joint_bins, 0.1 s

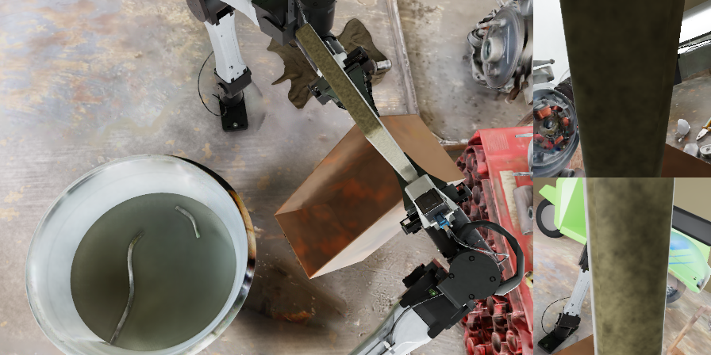R joints 31 96 106 20 -80 4, 224 -70 541, -38 92 8, 84 31 45, 19. L joints -57 80 98 -14 15 25, 196 20 531, 31 -95 7, -84 -30 -44, 19. Camera -13 -329 1199, 6 38 -92, 99 -15 0

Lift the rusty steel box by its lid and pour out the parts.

127 131 127 142 126 137 0 128 128 126 129 127 129 0
